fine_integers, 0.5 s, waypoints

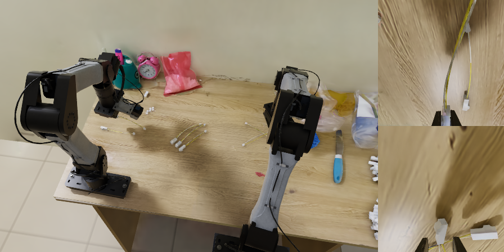R 433 -190 29, -1 0 -100, -75 -67 0, 26. L 223 331 67, 10 7 -99, -98 -15 -11, 9. Camera -244 -178 874, 53 25 -81, 43 -90 0
43286,-18984,2895,28674,-12820,-104,2619,22345,33117,6726,-22929,19620,-439,948

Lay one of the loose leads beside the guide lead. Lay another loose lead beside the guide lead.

43154,-19218,50,28443,-12581,-465,2578,24685,20326,6875,-29014,11018,-1481,252
